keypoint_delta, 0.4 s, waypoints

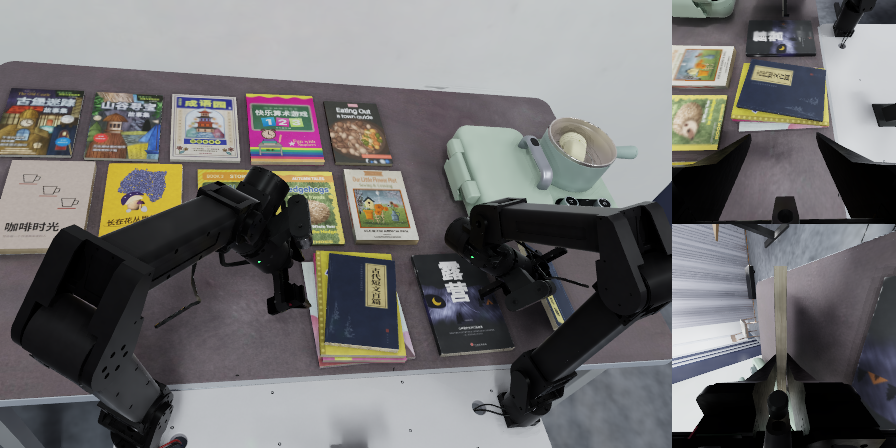R 521 758 528, 83 56 10, -55 83 -8, 9. L 75 733 469, 60 79 8, 15 -1 -99, 87. Camera 839, 14 77 62, 98 -18 0

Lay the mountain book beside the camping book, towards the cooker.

R506515503524470505459551497 L490546516531459481551463492
